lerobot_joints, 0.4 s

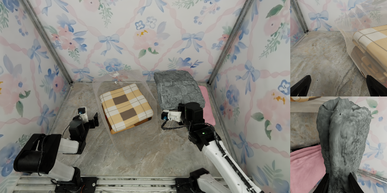R joints 19 54 47 -21 12 -83, 322 -230 251, 88 8 -46, 46 4 89, 29. L joints -1 88 14 59 -6 1, 369 311 95, 96 8 -28, 7 -100 -2, 91. Camera -116 -47 881, 63 0 -78, 1 -100 0
{"right_j1.pos": 18.8, "right_j2.pos": 54.2, "right_j3.pos": 47.2, "right_j4.pos": -20.8, "right_j5.pos": 12.5, "right_j6.pos": -83.2, "right_grip.pos": 31, "left_j1.pos": -1.4, "left_j2.pos": 88.2, "left_j3.pos": 13.9, "left_j4.pos": 58.7, "left_j5.pos": -6.2, "left_j6.pos": 1.0, "left_grip.pos": 100}

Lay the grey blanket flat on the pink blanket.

{"right_j1.pos": 0.8, "right_j2.pos": 53.3, "right_j3.pos": 43.0, "right_j4.pos": -16.3, "right_j5.pos": -1.8, "right_j6.pos": -90.5, "right_grip.pos": 0, "left_j1.pos": -1.4, "left_j2.pos": 88.2, "left_j3.pos": 13.9, "left_j4.pos": 58.7, "left_j5.pos": -6.2, "left_j6.pos": 1.0, "left_grip.pos": 100}
